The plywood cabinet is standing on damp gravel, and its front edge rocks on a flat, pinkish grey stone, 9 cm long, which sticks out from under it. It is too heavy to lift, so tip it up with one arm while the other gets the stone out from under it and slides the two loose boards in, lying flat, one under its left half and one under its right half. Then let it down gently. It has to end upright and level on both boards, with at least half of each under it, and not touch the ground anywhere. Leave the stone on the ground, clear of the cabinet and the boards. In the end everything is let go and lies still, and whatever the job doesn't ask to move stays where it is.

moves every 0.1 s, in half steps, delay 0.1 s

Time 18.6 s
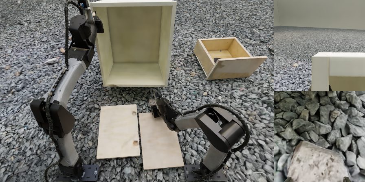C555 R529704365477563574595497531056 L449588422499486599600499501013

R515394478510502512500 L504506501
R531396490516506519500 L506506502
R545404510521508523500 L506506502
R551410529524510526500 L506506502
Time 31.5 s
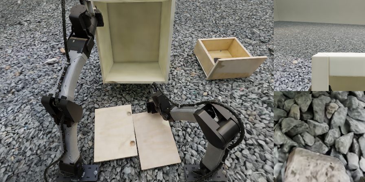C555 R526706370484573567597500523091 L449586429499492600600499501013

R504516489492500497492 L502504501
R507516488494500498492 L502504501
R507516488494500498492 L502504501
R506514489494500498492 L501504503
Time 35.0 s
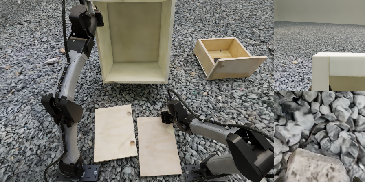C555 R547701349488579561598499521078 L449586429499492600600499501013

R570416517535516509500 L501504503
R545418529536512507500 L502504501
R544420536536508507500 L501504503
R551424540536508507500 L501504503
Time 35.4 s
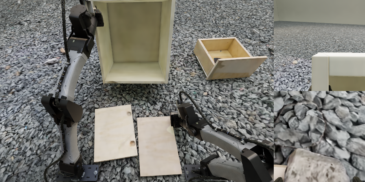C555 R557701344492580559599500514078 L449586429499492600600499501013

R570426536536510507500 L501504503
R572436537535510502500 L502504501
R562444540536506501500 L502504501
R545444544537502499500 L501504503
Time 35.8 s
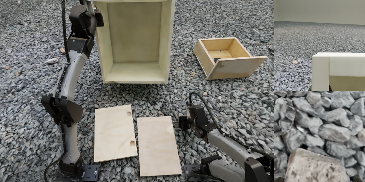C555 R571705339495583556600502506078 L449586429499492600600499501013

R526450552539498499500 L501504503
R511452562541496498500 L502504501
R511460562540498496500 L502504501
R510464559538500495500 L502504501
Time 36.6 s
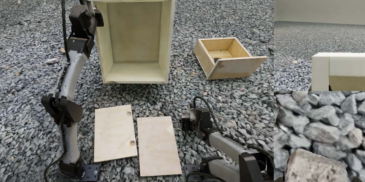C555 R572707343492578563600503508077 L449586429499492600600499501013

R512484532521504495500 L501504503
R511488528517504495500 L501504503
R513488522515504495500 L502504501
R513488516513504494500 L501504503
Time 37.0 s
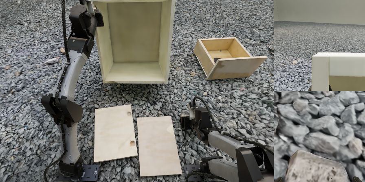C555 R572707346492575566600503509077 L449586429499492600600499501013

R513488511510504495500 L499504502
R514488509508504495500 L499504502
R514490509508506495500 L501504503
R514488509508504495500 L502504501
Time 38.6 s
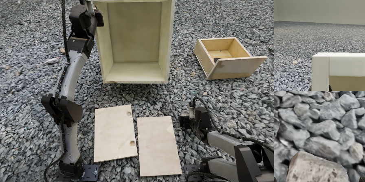C555 R572707346492573567600503509092 L449586429499492600600499501013

R514494503504506495500
R513466500504506495500 L502504501
R514438497504506495500 L501504503
R514392492506506496500 L499504502
R511350500512504496500 L499504502
R508362520520504497500 L502504501
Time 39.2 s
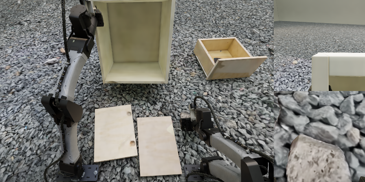C555 R573700341492578562600503509092 L449586429499492600600499501013

R509406521518504496500 L502504501
R509456516512504496500 L502504501
R509460522514504497500 L499504502
R507446534522504498500 L501504503
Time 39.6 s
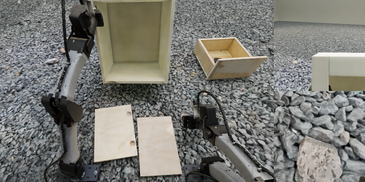C555 R573696338493581558600502509092 L449586429499492600600499501013

R506436543529504498500 L499504502
R505436544530504498500 L502504501
R503446539526504499500 L502504501
R500464528517502500500 L502504501
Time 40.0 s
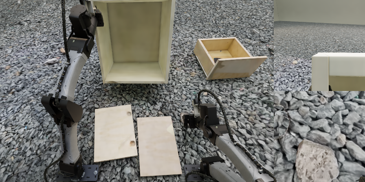C555 R574691342495576565600501507092 L449586429499492600600499501013

R500482517511500500500 L501504503
R498492510 L499504502
R499498504 L502504501
L502504501
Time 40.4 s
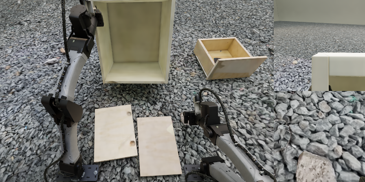C555 R574688344495572569600500507092 L449586429499491600600499501013

R499504497 L502504501
R499506497 L499504502
R499506497 L499504502
R499506497 L499504502
R499506497 L502504501
R499506497 L502504501
R500506496 L502504501
R499506497 L499504502
R487506478491498507500 L501504503
R473508458484496513500 L501504503
R458508434476494519500 L502504501
R445506418472494524500 L499504502
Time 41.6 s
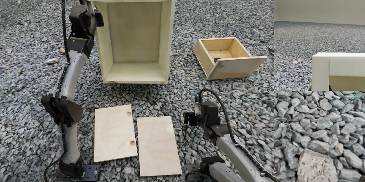C555 R572689341492574566600503508092 L449586429499491600600499501013

R446508416470494523500 L499504502
R447508412466498522500 L501504503
R450506411463500518500 L502504501
R450504411464500517500 L502504501
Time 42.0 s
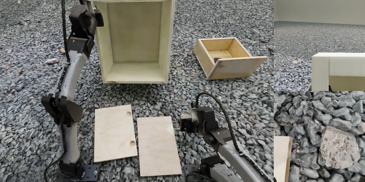C555 R563690329482581556598513513092 L449586429499491600600499501013

R454504411464504512500 L499504502
R457506408464506510500 L499504502
R459504408464508506500 L502504501
R467504411468512501500 L502504501
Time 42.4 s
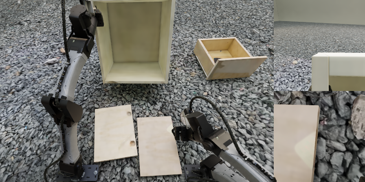C555 R552690316473587542596522517092 L449586429499491600600499501013

R470502414470516495500 L502504501
R474504420473518492500 L499504502
R476504425476520489500 L499504502
R478502428479522488500 L499504502
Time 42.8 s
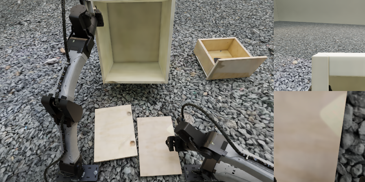C555 R544691302473592528596523516092 L449586429499491600600499501013

R475500429481522487500 L502504501
R474498431486522486500 L502504501
R474498433491522484500 L499504502
R475498435493522485500 L499504502
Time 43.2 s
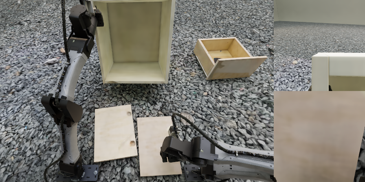C555 R536691289480596519597518514092 L449586429499491600600499501013

R473498439497522484500
R473498439500520483500 L502504501
R472494438504518484500 L502504501
R470494438506516485500 L499504502
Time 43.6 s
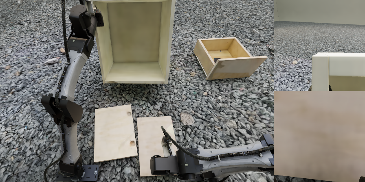C555 R528692277487598517599511512092 L449586430499491600600499501013

R471496440510516484500 L499504502
R476498444512514485500 L499504502
R478498449514514484500 L502504501
R481496453516512485500 L502504501
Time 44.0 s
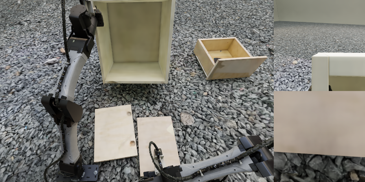C555 R519693264492598518599506510092 L449586430499491600600499501013

R486506467514512490500 L501504503
R496518482510510495500 L499504502
R509532503510510497500 L499504502
R511540510510508497500 L502504501
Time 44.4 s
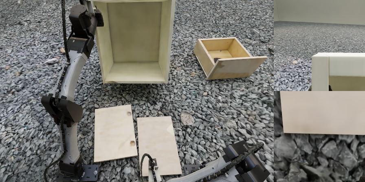C555 R515695257492598519600506507092 L449586430499491600600499501013

R518536515511504493500 L502504501
R518534520510504491500 L499504502
R519528524510502491500 L499504502
R522528527510502491500 L499504502
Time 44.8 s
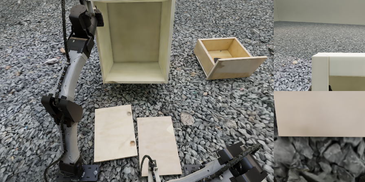C555 R515700257492598520600507506092 L449586430499491600600499501013

R524526528510502489500 L502504501
R523520530510502489500 L502504501
R524516532510500489500 L502504501
R528516534511500487500 L499504502
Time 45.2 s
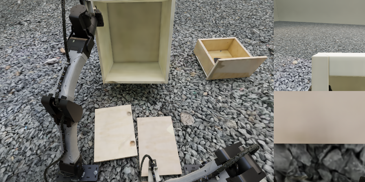C555 R515703259493598520600506505092 L449586430499491600600499501013

R529516536511500487500 L499504502
R527510531511500487500 L499504502
R524508526510498489500 L499504502
R524504522510498489500 L499504502
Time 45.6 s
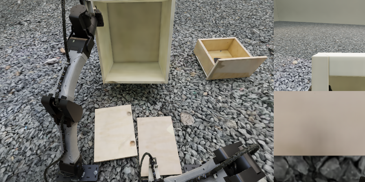C555 R515705261493598520600506505092 L449586430499491600600499501013

R525504520510500489500 L499504502
R525504520510500489500 L502504501
R527504520510500489500 L502504501
R525504518509500488500 L501504503
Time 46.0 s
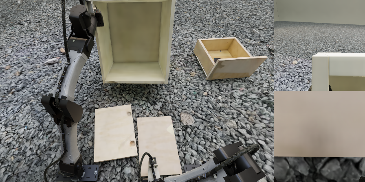C555 R516705262494597522600505506092 L449586430499491600600499501013

R522502515508500490500 L499504502
R514502509505500493500 L499504502
R507500505 L499504502
L502504501
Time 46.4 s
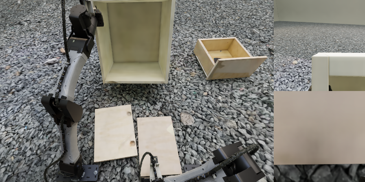C555 R518705263498597525600501506092 L449586430499491600600499501013

L502504501
L500504500
L499504502
R494498511500500504500 L499504502
R491496524502500507500
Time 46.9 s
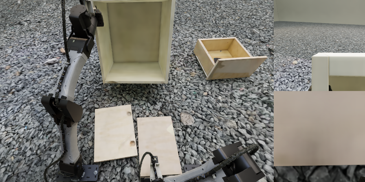C555 R519705264498597525600500506092 L449586430499491600600499501013

R494496534506500507500
R491490535510500508500 L502504501
R489484536516498510500 L502504501
R490482550524500509500 L499504502
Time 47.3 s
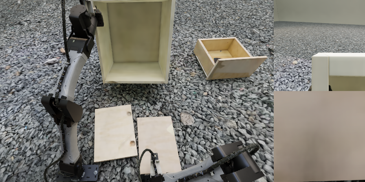C555 R519706268500596527600499506092 L449586430499491600600499501013

R491482565531500509500 L499504502
R491480578537500509500 L499504502
R493480587540500508500 L502504501
R494478592541498509500 L500504500
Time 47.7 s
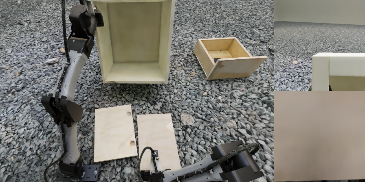C555 R519706274499593536600499505092 L449586430499491600600499501013

R496476592541498509500 L502504501
R494474592540496508500 L499504502
R492474586535496509500 L499504502
R490474584533496510500 L500504500
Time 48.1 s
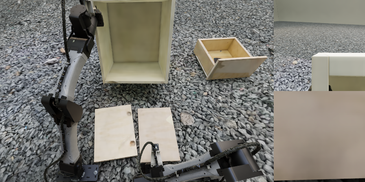C555 R520706285499588548600498505092 L449586430499491600600499501013

R490476579530496511500 L502504501
R489476577528496510500 L502504501
R488476574526496512500 L500504500
R488476572524496511500 L499504502
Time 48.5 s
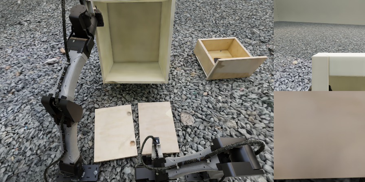C555 R522706295498584554600499505092 L449586430499491600600499501013

R486474572522496510500 L499504502
R485474569521496512500 L500504500
R484476567519494511500 L502504501
R485476563517494513500 L502504501
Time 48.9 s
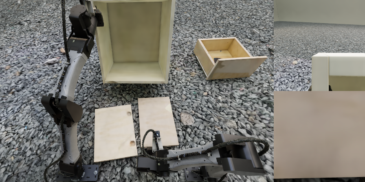C555 R523705303498581558600498506092 L449586430499491600600499501013

R483476564517494513500 L500504500
R481476563517494513500 L499504502
R479474563514494514500 L499504502
R478474560513494516500 L502504501
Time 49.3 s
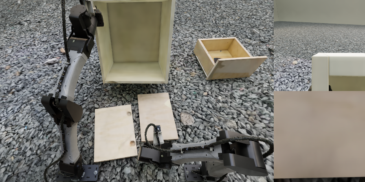C555 R524705311497580560600497508092 L449586430499491600600499501013

R480476561513496516500 L502504501
R480480559512496515500 L502504501
R475476561513496516500 L499504502
R470470564513496517500 L499504502
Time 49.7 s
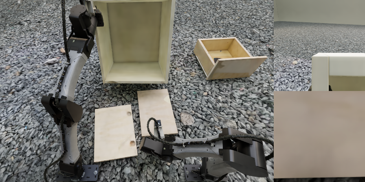C555 R526706318497579561600497509092 L449586430499491600600499501013

R468470565515496518500 L499504502
R468472565513496517500
R465470566515496518500
R462468567514498520500 L502504501
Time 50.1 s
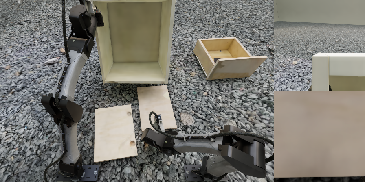C555 R526705326496578563600498510092 L449586430499491600600499501013

R462468567512498519500 L502504501
R462468569512498519500 L500504500
R462468569512500519500 L500504500
R459466570514500520500 L499504502
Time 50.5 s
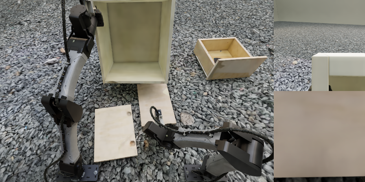C555 R528705331497578562599496509092 L449586430499491600600499501013

R500500500500500500500
R500500500500500500500
R501500485 L502504501
R500500489
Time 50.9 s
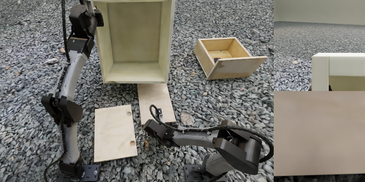C555 R528706333499578563599494508092 L449586430499491600600499501013

R499500491
R499500491 L500504500
R499500485498498506500 L499504502
R499498478498498510500 L499504502
R500498477497496514500
R496498477496496516500 L502504501
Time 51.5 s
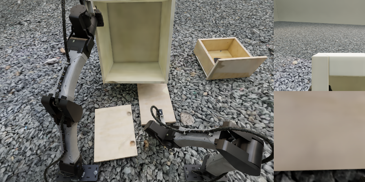C555 R530706331499578563600495509092 L449586430499491600600499501013

R488498485497496514500 L502504501
R483496489497496514500
R479496494498498512500
R479496494498496512500
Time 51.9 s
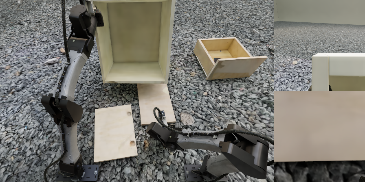C555 R531706330498578563600496509092 L449586430499491600600499501013

R479496494498496512500 L500504500
R479496494498496512500
R481496495498496512500
R484496498499498508500
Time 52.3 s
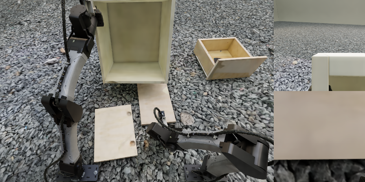C555 R530706329495579562600498510092 L449586430499491600600499501013

R489494502500500506500 L500504500
R492494504 L500504500
R494492504
R495492507
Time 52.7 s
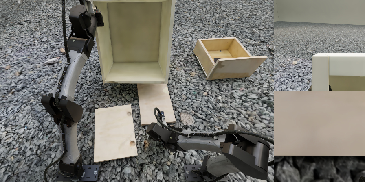C555 R529706328493579561599500510092 L449586430499491600600499501013

R495492507
R496492505 L500504500
R496492505 L499504502
R496492505 L500504500
R496494505
R498494506
R499496504 L500504500
L500504500
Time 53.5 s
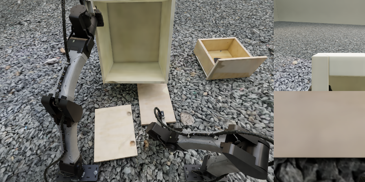C555 R529706329493579561599502510092 L449586430499491600600499501013

hold
L500504500
hold
L500504500
L500504500
R501500522503502499500 L500504500
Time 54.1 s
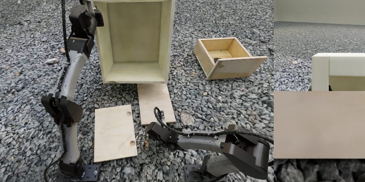C555 R529705329493579561600501510092 L449586430499491600600499501013

R497500542 L500504500
R495496549504504501500
R492498544506502500500 L500504500
R489498536506500500500 L500504500
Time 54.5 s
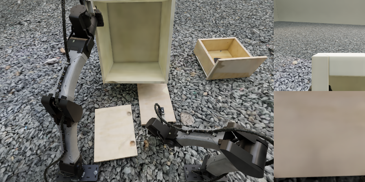C555 R528704335494577564600503507092 L449586430499491600600499501013

R487494542508500503500 L500504500
R486494555509502503500 L502504501
R487496557508504503500
R487498559508504503500 L500504500
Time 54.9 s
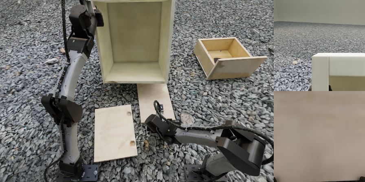C555 R527702340494575566600503505092 L449586430499491600600499501013

R489502560506504502500
R491504554504504501500 L499504502
R490504550504502501500
R489504547504502501500
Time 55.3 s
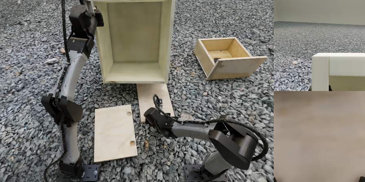C555 R525700349495572569600505501092 L449586430499491600600499501013

R491506548
R492510546501500498500
R492512544499500497500
R492514540499500497500 L500504500
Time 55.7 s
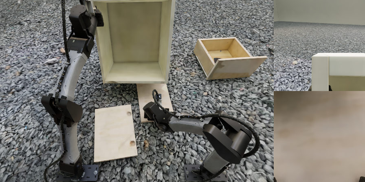C555 R524699357497570571600506498092 L449586430499491600600499501013

R492516538 L500504500
R497518537497500497500
R499520538497502497500 L500504500
R496518528
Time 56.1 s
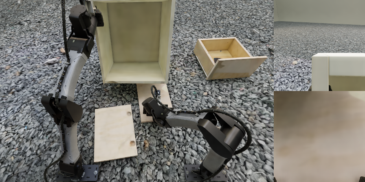C555 R524699363499569572600506496092 L449586430499491600600499501013

R493516519 L500504500
R499520504493496495500
R504528495491498495500 L500504500
R514542462483496489500 L500504500
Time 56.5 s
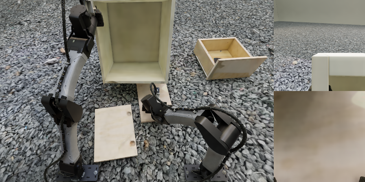C555 R523699365499569573600506495092 L449586430499491600600499501013

R520552435476496485500 L500504500
R524554428474496484500 L500504500
R529542410474496484500 L500504500
R532528401476498485500 L500504500
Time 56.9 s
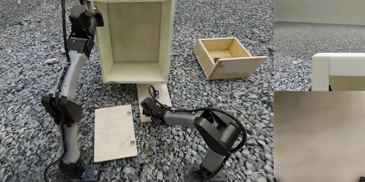C555 R524702359502573568600501496092 L449586430499491600600499501013

R536526396476498483500
R522502417484498490500 L500504500
R511478440493498495500
R498456459499498502500 L500504500
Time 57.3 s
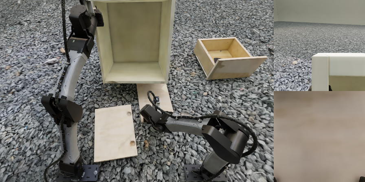C555 R524700347502577564600498499092 L449586430499491600600499501013

R491444467504496506500 L500504500
R496464477 L500504500
R500484487 L500504500
R507502494 L500504500
